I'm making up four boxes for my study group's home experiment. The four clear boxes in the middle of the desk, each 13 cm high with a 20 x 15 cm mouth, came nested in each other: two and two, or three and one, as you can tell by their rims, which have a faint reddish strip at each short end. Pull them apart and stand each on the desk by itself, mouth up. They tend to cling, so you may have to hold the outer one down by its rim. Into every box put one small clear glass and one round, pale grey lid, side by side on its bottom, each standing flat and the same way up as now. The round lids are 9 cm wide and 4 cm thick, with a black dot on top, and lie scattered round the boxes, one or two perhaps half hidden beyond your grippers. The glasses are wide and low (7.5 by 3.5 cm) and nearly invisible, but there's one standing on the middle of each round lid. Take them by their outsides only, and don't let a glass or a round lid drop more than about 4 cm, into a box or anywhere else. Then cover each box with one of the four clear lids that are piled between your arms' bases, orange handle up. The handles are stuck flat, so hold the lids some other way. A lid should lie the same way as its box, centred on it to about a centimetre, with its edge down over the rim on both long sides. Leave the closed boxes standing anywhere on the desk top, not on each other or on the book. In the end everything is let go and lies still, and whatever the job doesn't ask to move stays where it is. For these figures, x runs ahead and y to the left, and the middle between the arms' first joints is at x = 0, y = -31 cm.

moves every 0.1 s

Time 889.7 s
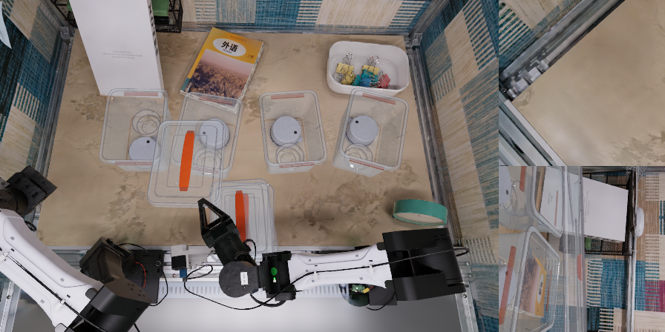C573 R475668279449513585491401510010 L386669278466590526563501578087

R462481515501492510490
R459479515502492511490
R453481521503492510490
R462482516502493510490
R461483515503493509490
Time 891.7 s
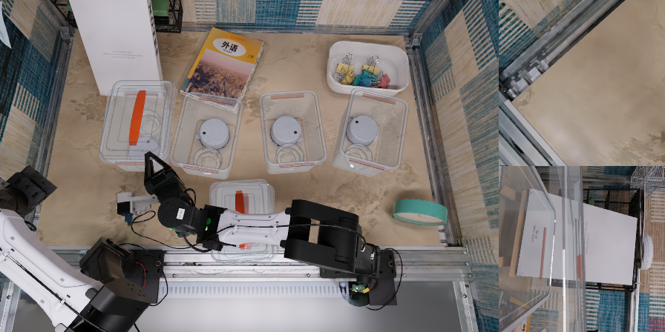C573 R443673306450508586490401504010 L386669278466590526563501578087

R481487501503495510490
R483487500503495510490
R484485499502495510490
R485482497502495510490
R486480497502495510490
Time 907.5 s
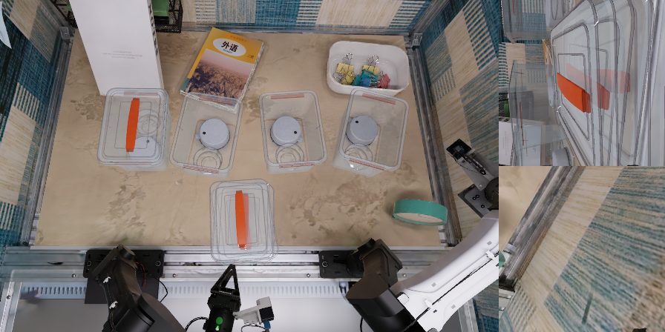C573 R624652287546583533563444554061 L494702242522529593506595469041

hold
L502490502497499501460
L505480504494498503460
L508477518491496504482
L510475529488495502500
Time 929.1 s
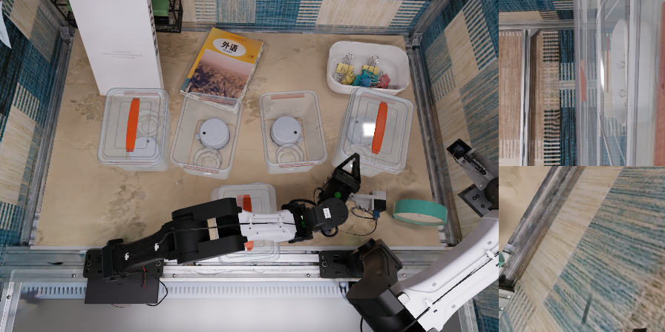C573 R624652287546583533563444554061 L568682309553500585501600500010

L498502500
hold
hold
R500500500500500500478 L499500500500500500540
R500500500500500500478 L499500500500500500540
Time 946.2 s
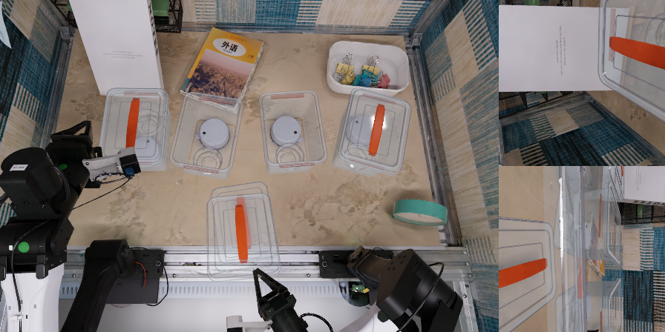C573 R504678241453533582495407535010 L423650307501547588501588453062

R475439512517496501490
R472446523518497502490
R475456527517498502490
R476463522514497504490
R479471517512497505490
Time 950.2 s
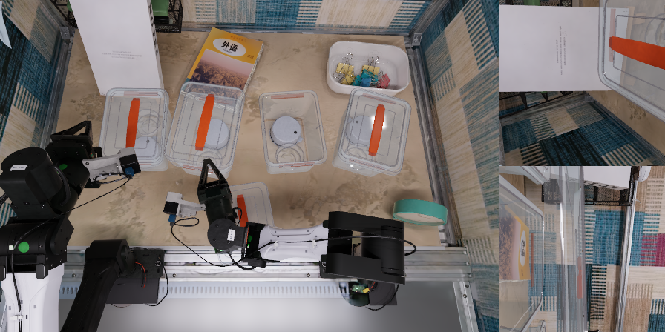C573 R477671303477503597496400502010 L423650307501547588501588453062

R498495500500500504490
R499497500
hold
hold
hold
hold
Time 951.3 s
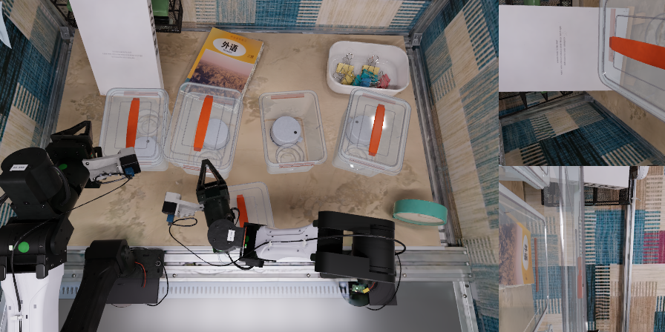C573 R476674303477503597500400503010 L423650307501547588501588453062

R503517499
R503516500
R503518500
R504517500
R504515500
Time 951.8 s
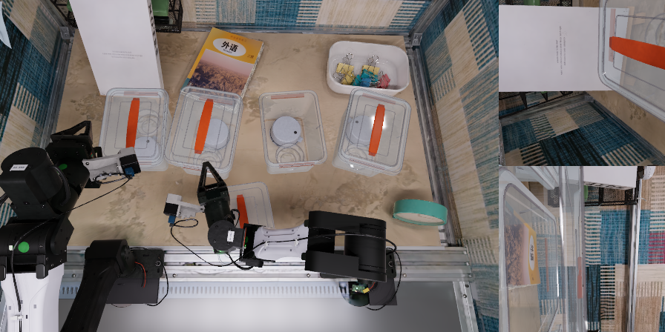C573 R476677302476503597500400503010 L423650307501547588501588453062

R504515500
R504516500
R504514500
R504511500
R504507500
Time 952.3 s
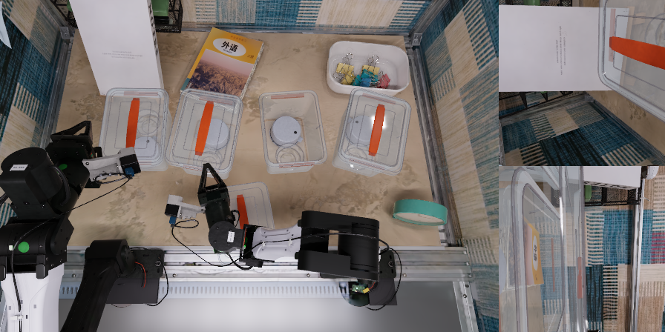C573 R476680302476503597501400503010 L423650307501547588501588453062

R504507500
R504507500
R503507500
R502505500
R501502501
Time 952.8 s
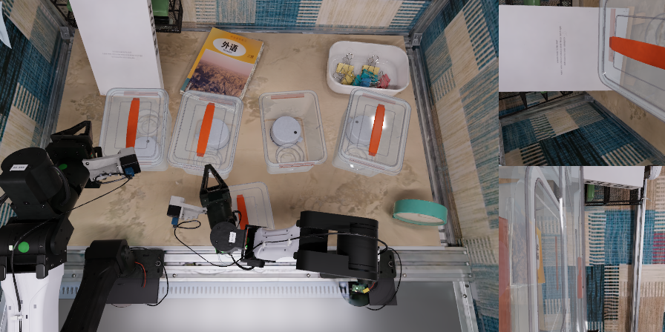C573 R477681302476503597499400503010 L423650307501547588501588453062

hold
hold
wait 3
R500500500499500500540
R500500500499500500540
R500500500499500500540
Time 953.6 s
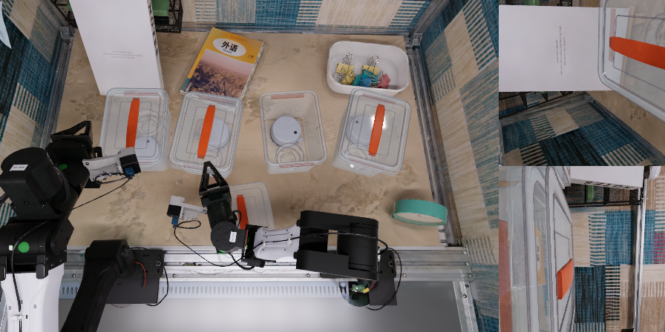C573 R477681302475503597501400503051 L423650307501547588501588453062

R501501500500501498514
R501501500500501498508
hold
hold
hold
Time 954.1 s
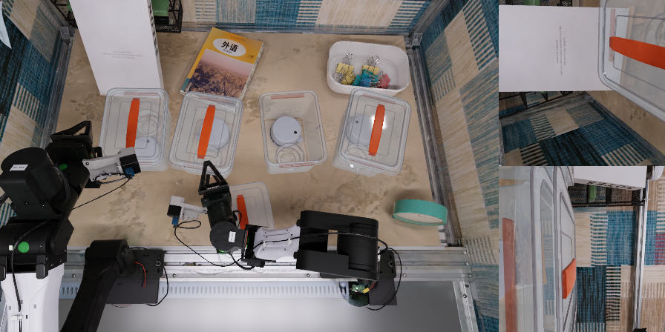C573 R477682302475504597499400504061 L423650307501547588501588453062

hold
R500498500
R500498500
R500498500
R500498500
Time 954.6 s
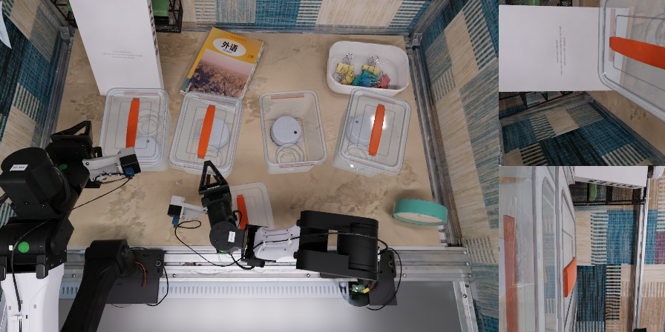C573 R477682302476504597499400504061 L423650307501547588501588453062

R500499500
R499501500
R499501493
R498501486
R497502476
R496503470499500500500
R501507464497500499500
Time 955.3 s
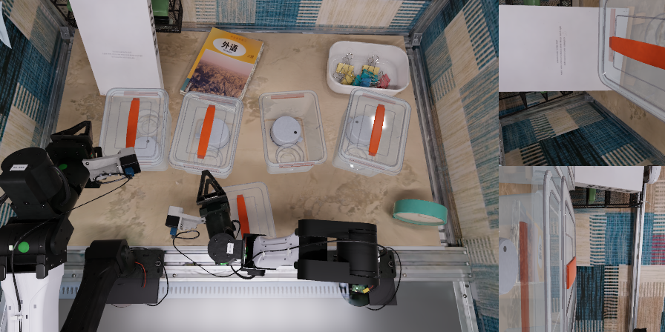C573 R476682295475504597498400504061 L423650307501547588501588453062

R506511461495501499500
R509510466495501499500
R512509471495502499500
R515511475495502499500
R515512477495502498500
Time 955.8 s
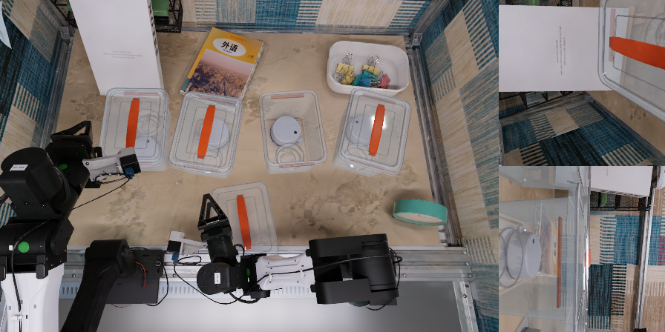C573 R477685282474510596496401509061 L423650307501547588501588453062

R514511477496501498500
R513509480496501499500
R514508482497502499500
R514508483497502498500
R515506484498502498500
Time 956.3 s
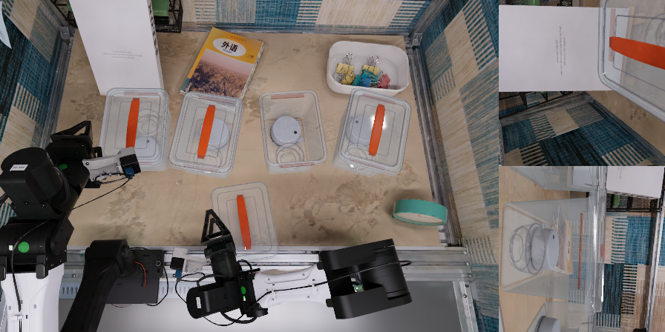C573 R479688273473516595495401516061 L423650307501547588501588453062

R517507484498502498500
R519510485498502496500
R519512483498501495500
R520516481498501494500
R522519476497501493500
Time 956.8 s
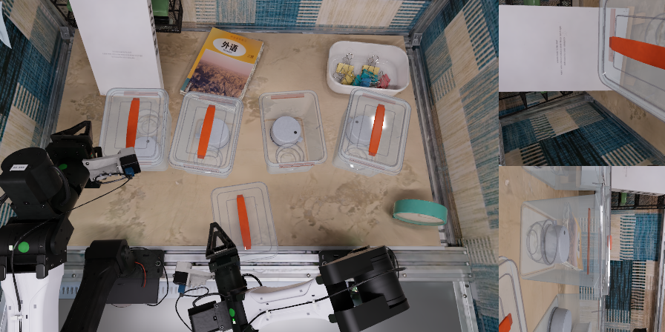C573 R481688266472520594498402520061 L423650307501547588501588453062

R524521472496501492500
R527521467494501492500
R529521466494501491500
R529519466494502491500
R527522471494502491500
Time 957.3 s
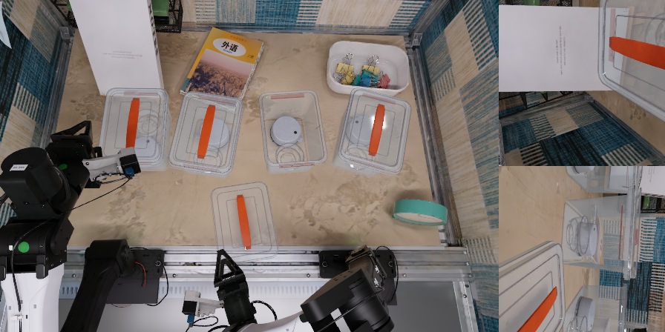C573 R486695249469531590494405531061 L423650307501547588501588453062

R525525477495501491500
R523525483496501491500
R519521490498501492500
R516522499500501492500
R514522505502501492500
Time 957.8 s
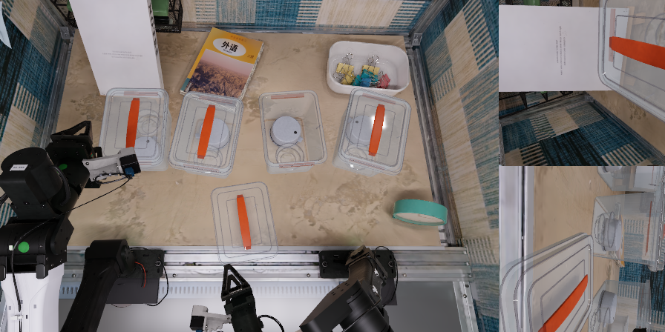C573 R490701242469539587492408539061 L423650307501547588501588453062

R513523508503501492500
R511521508503501492500
R510520508503500492500
R509518508504500492500
R509518509504500492500
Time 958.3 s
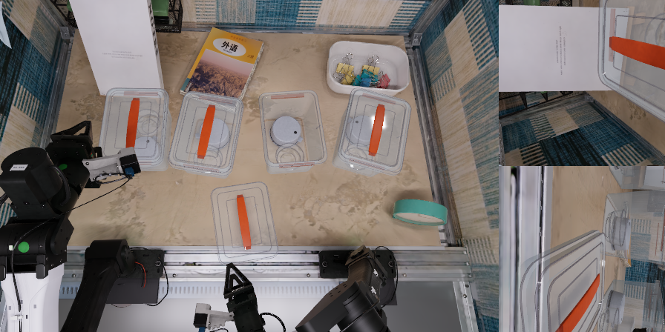C573 R491705242469540586491409540061 L423650307501547588501588453062

R509518509504500492500
R510516509504500492500
R510513508504500493500
R509510507504501493500
R509509507504501493500
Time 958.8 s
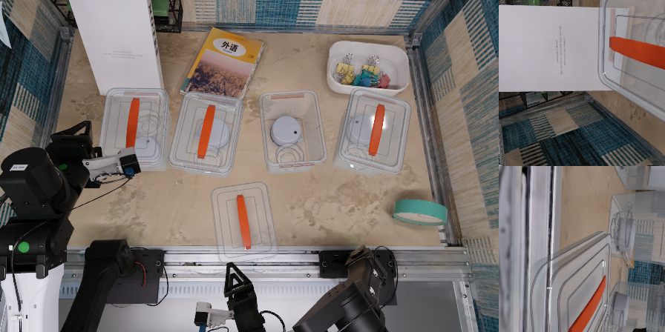C573 R491707242469541586491409540061 L423650307501547588501588453062

R509508507505501492500
R509508507505501492500
R509506506504500493500
R507502505503500495500
R505499504502500497500
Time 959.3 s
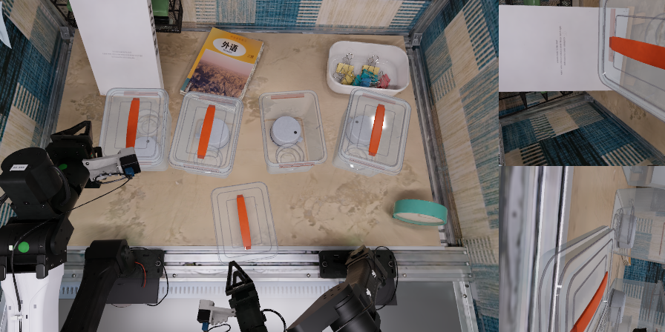C573 R493710244471540587486408537061 L423650307501547588501588453062

R503499502
R502499501
hold
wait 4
R498502503
R496505507
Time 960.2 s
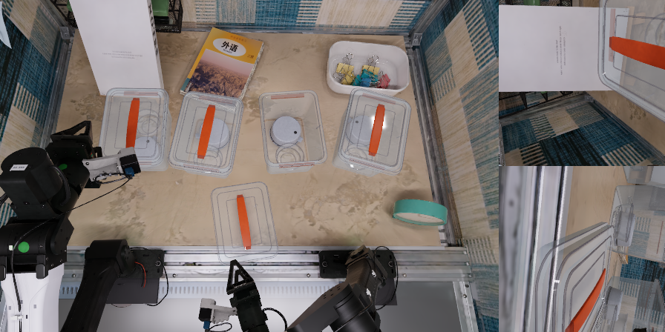C573 R494710245473539588484408536061 L423650307501547588501588453062

R496505506
R494503506
R493503504498500503500
R493503504497500503500
R494502504496500504500
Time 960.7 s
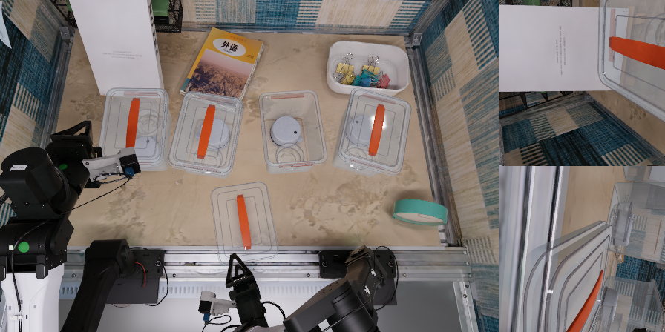C573 R493711249474537589482407534061 L423650307501547588501588453062

R494502505496500504500
R494501504496500504500
R494501501496500503500
R495501499496500503500
R495501497496500503500
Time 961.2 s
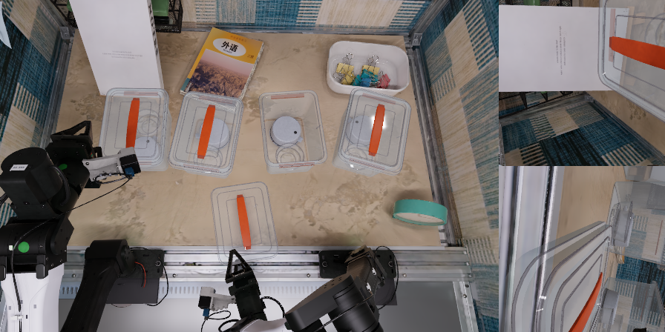C573 R493711251474537589483407534061 L423650307501547588501588453062

R496501497496500503500
R496501497496500503500
R496501497496500504500
R496501497496500503500
R496500497497500503500
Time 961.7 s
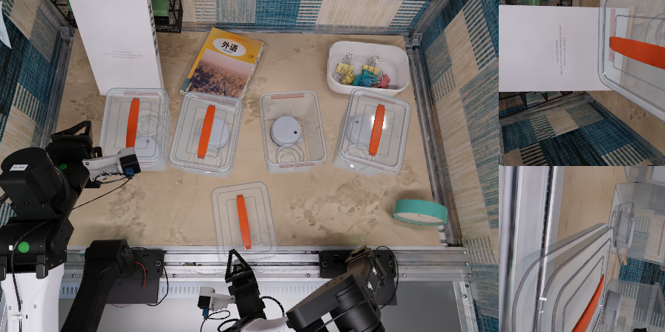C573 R492711251473539588484408536061 L423650307501547588501588453062

R498500498
hold
hold
hold
hold
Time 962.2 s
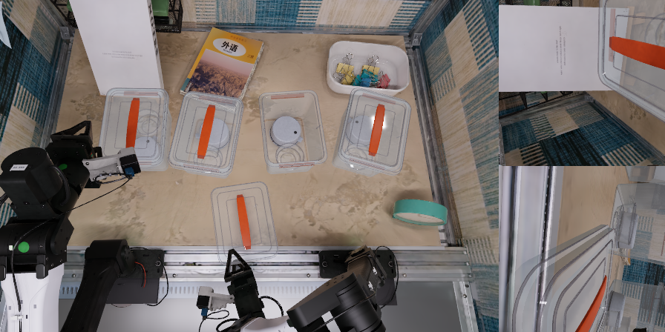C573 R492711251473540588486408537061 L423650307501547588501588453062

R500500500500500500460
R500500500500500500460
R500498500502500500460
R500497501502499500477
R500497501502500499487
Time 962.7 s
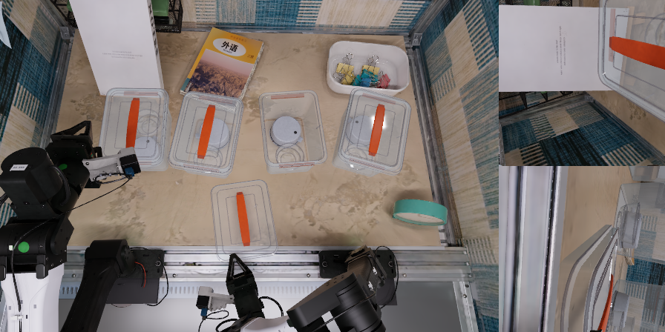C573 R492712250473541587486409539013 L423650307501547588501588453062

R501497501502500499487
R501497501502500499487
R500498500
hold
R500488499
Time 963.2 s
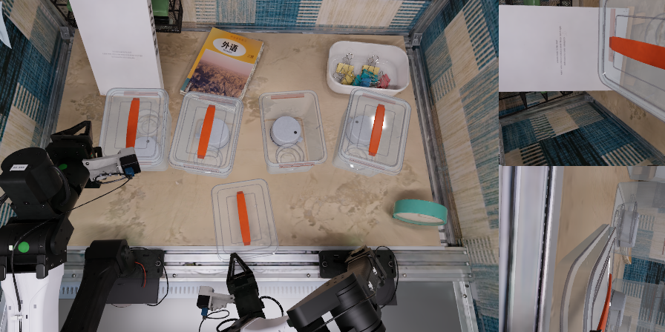C573 R492711251474540588486408537013 L423650307501547588501588453062

R501478498501500499490
R502468497
R502461496
R503458496
R504459496
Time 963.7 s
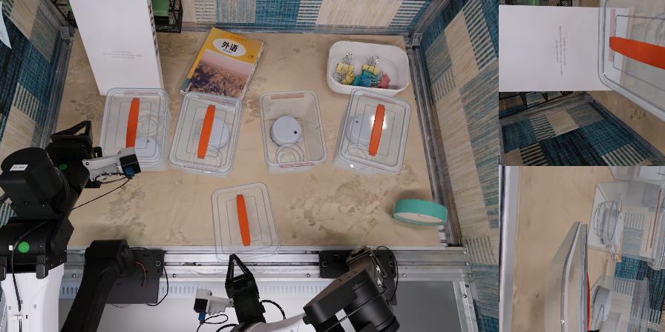C573 R492700250474540588486408537011 L423650307501547588501588453062

R507455493500498499490
R508451489500497499490
R513442480500492501490
R516436473500488502490
R520430479502485503490
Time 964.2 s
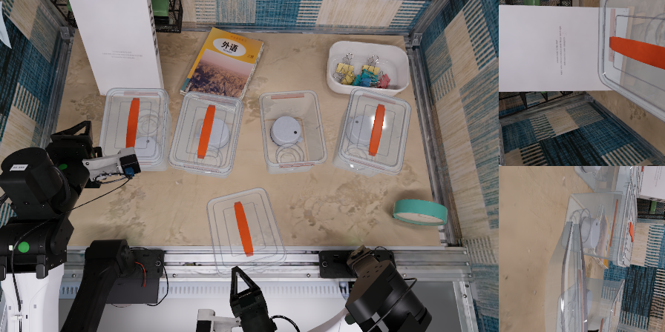C573 R495681241464541584485409538010 L423650307501547588501588453062

R521427488505485504490
R522431511509488504490
R520434527513490505490
R518452540515495504490
R516470545516499502490
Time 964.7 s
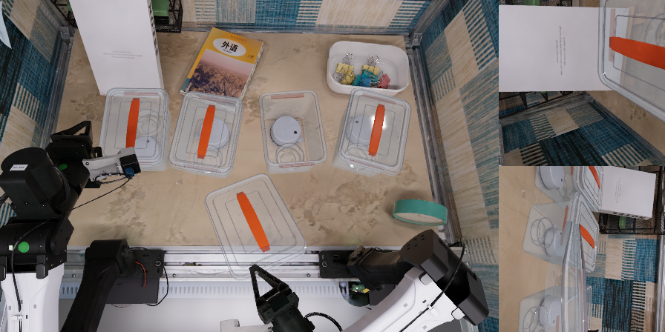C573 R504658245451534580489406533010 L423650307501547588501588453062

R513484546516502500490
R506490529512501500490
R504492527510501503490
R503495531509503505490
R504498531508504505490
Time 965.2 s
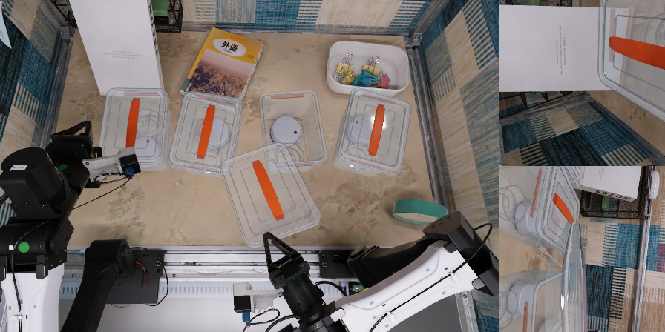C573 R510657261457528586487404524010 L423650307501547588501588453062

R502495529507504505490
R499494525507503506490
R499495525508503505490
R499494526507504506490
R497491524507504506490
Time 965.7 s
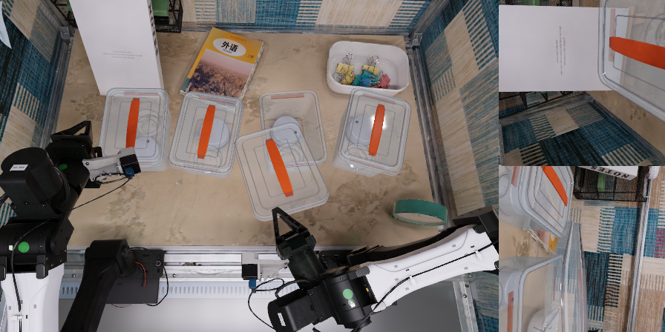C573 R514660273462523589488403520010 L423650307501547588501588453062

R496490523506504507490
R498491525506504507490
R498491527505504507490
R499492533505504508491
R498491536505503509491
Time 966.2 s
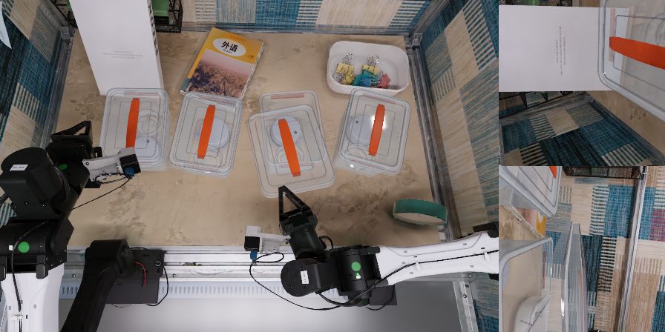C573 R519663286471517594488402514010 L423650307501547588501588453062

R495489525504500510491
R494487524505499511491
R494486525505499512491
R497490529505500512491
R497489524506499511491
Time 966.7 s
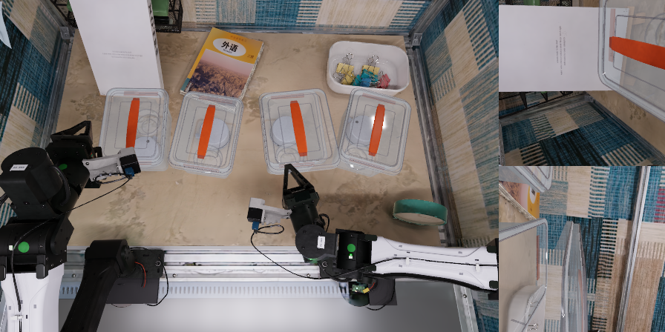C573 R522665298478514597490401512010 L423650307501547588501588453062

R493490516505497511491
R491491511505496511491
R492491510504497510491
R493492508504498510490
R495490507504498510490
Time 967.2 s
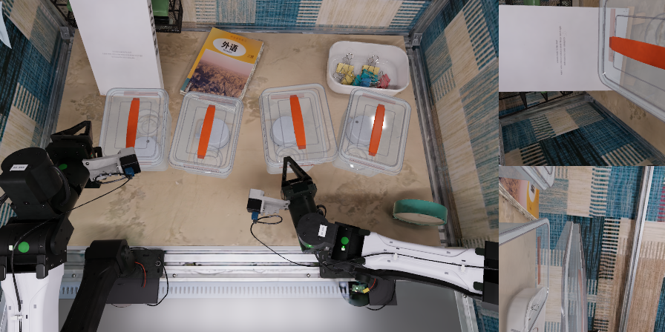C573 R522669303479513597490401511010 L423650307501547588501588453062

R496491507504498510490
R496491507504498509490
R496491507504498509490
R495490505504498509490
R495487503504498509490
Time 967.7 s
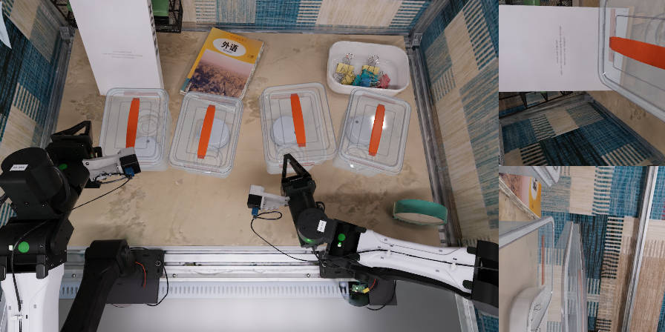C573 R523671306480513597490401511010 L423650307501547588501588453062

R495485501504498509490
R495485501504498509490
R496485501504498509490
R496485501504498509490
R496486501504498509490
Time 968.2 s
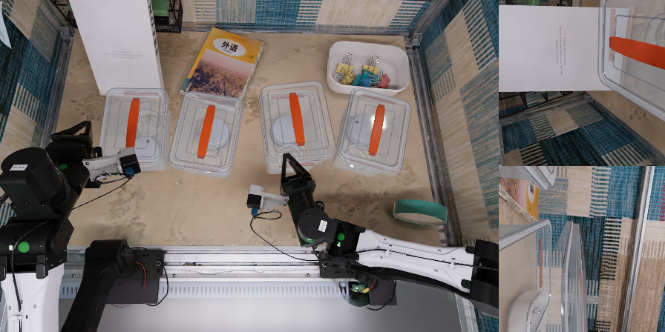C573 R522670306478512597492401510010 L423650307501547588501588453062

R497488501503499508490
R498490500503499506490
R499492500502500505490
R499494500501500503490
R500497500
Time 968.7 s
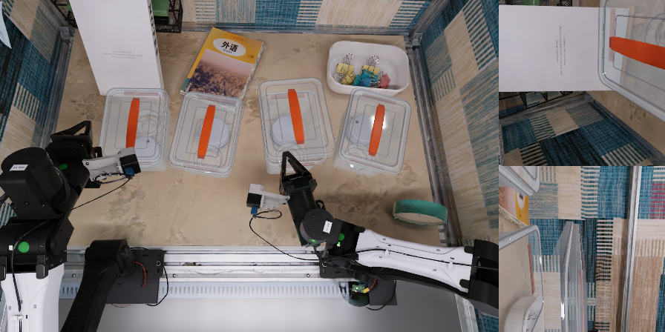C573 R521668306477508597497400507010 L423650307501547588501588453062

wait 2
R501504501
R501510501500501502490
R501516500
R501520500
R502512500
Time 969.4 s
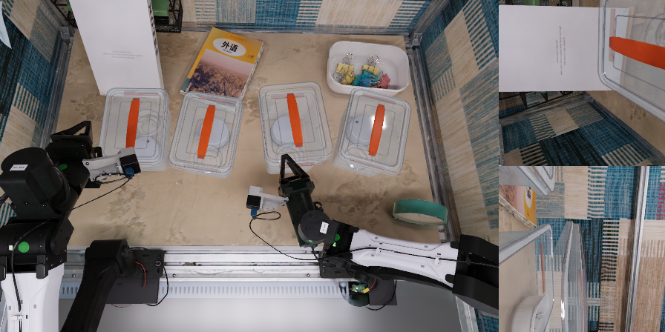C573 R522673306477509597496400508010 L423650307501547588501588453062

R501507501500501504490
R501506501500501504490
R501509500500501503490
R502510500
R502508500
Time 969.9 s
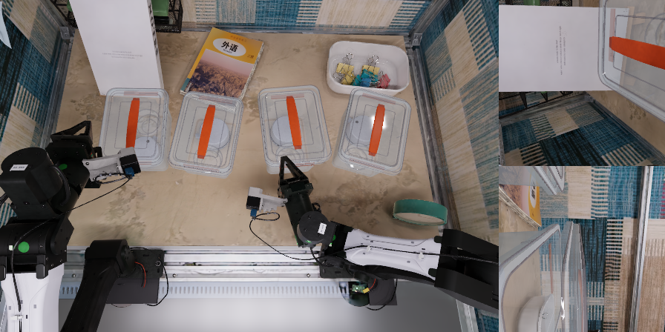C573 R522677306478508597497400508010 L423650307501547588501588453062

R502507500499501502490
R502508500
R502507500
R502506500
R502503500
